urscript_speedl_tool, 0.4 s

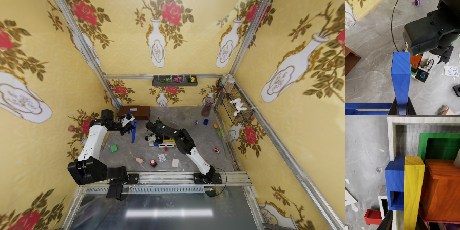R -112 846 410, 5 100 -4, -3 4 100, 27. L -299 640 426, 63 67 39, 53 0 -85, 10. Camera 893, 0 76 65, 100 1 0

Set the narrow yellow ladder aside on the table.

speedl(in_tool([0.000, -0.004, 0.002, 0.01, 0.00, -0.02]), a=5) # right
rq_move(185) # right
speedl(in_tool([0.000, 0.000, 0.000, 0.00, 0.00, 0.00]), a=5) # left
rq_move(255) # left
